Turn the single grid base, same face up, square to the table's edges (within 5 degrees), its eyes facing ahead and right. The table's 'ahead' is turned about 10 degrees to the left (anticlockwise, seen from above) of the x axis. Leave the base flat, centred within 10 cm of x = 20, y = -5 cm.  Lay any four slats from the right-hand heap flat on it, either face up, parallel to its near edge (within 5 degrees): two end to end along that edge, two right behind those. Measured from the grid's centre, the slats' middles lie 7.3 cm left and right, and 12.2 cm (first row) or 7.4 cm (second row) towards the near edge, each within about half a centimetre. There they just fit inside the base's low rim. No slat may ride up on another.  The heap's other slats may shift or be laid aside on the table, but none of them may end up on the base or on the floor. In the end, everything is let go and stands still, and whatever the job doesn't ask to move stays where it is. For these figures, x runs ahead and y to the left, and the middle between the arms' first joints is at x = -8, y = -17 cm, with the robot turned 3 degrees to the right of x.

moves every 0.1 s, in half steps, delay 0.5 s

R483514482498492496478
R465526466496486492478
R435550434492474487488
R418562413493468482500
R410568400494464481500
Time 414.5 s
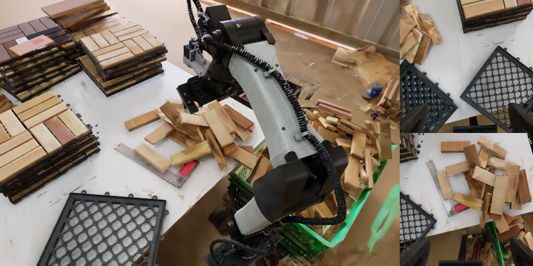C548 R503611371474589537583501556094 L391612297478589539584497554094

R409568402497466480500
R408572406498468479500
R406574409497468478500
R400582413495468476500
R398588413494468475500
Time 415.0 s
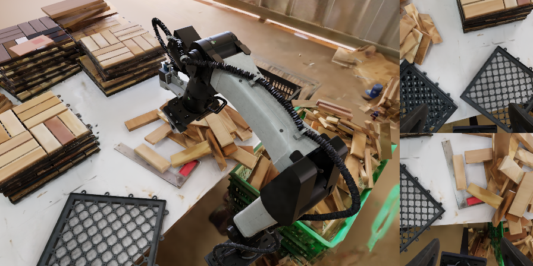C548 R490621359475594525570500571072 L391612297478589539584497554094

R397588410494468478500
R398586409494468478500
R398588409494468481500
R393584410494466485500
R399592414493468490500
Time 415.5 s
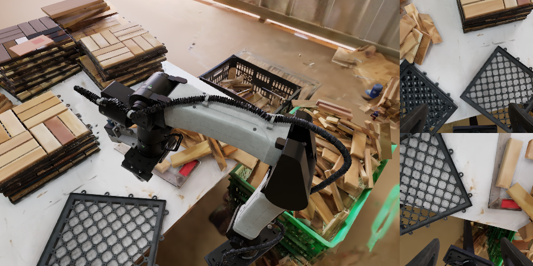C548 R469636336483598511543497590072 L391612297478589539584497554094

R406602419492472491500
R433592440494482495500
R450576457496490499500
R470538477498496503500
R482516487
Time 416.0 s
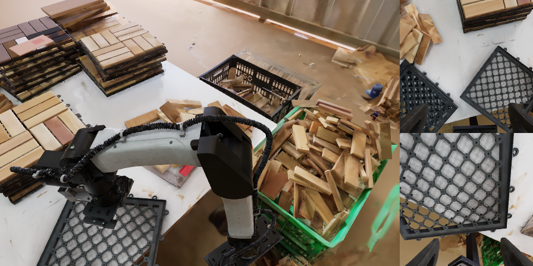C548 R449657316498600503517497598072 L391612297478589539584497554094

R494506491
R502506491
R504506491
R506506492
R505506494
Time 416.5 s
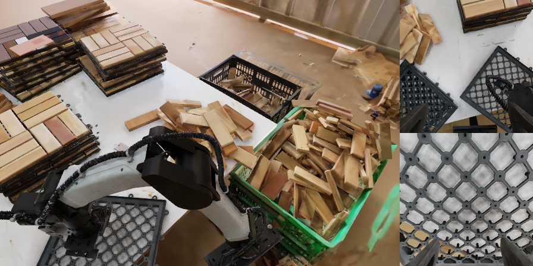C548 R438672307501600501508499600072 L391612297478589539584497554094

R505504496
R504500498
R503496500
R503494500
R504496501
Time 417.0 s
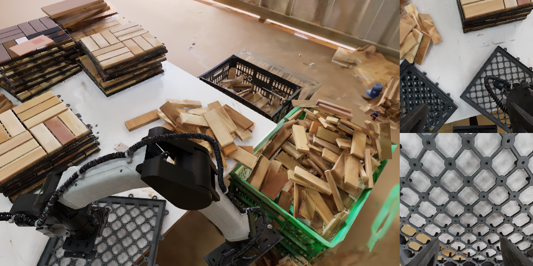C548 R437673306500600501507499600072 L391612297478589539584497554094

R506498499
R506500499
hold
hold
hold
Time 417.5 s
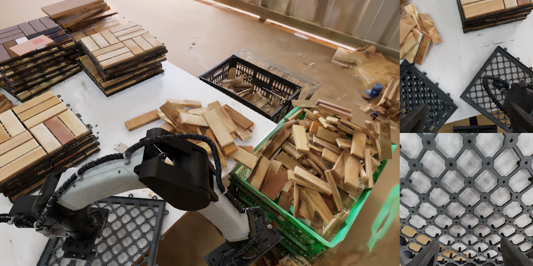C548 R437673306500600501507499600072 L391612297478589539584497554094

hold
R502512501
R502526501500498500500
R502538501
R502552501499496502500
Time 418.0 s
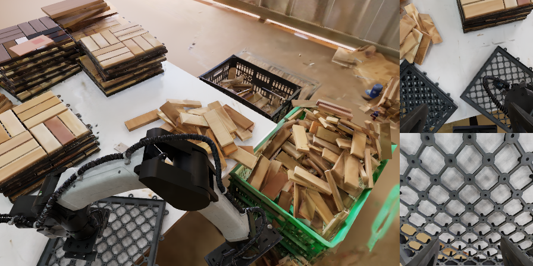C548 R438673306502600501507499600072 L391612297478589539584497554094

R504556501
R500552500
R494542501
R492536501
R496532502
R499530502
R500524503
R500520503
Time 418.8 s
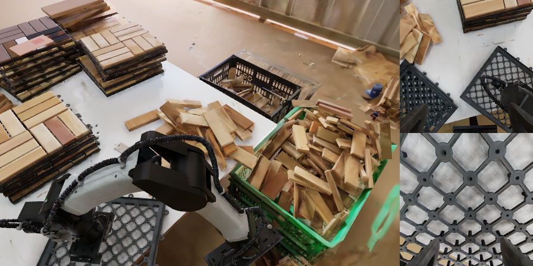C548 R439680306503600500507499600072 L391612297478589539584497554094

R502518501
R503518502
R503518502
R503516502
R502510501
